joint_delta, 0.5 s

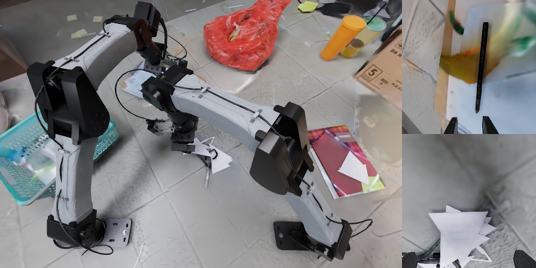R joints 53 142 131 -85 2 -33, 278 48 53, -5 -10 -99, 100 -8 -4, 92. L joints -14 143 133 -53 0 90, 577 164 80, 45 -11 -89, -86 22 -46, 25. Camera 58 7 558, 43 0 -90, 2 -100 0

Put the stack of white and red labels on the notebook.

R500496424562497495501 L500500500500500500501
